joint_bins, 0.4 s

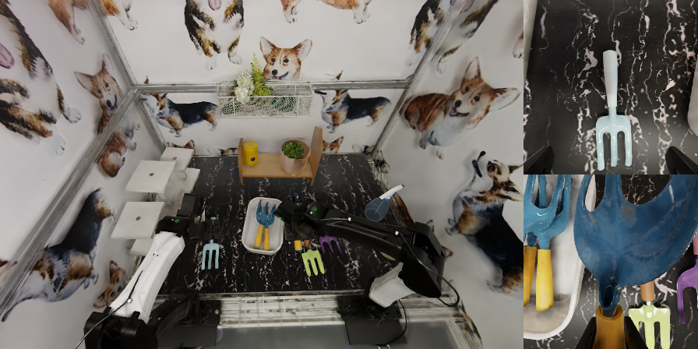R joints 52 90 68 -55 15 50, 231 -71 127, 34 0 -94, 2 -100 0, 21. L joints -9 61 48 -52 -4 -9, 240 271 143, 41 0 -91, 0 -100 0, 89. Camera -114 66 872, 64 -2 -76, -3 -100 0

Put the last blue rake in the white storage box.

134 153 152 139 124 143 0 128 128 127 128 128 128 255
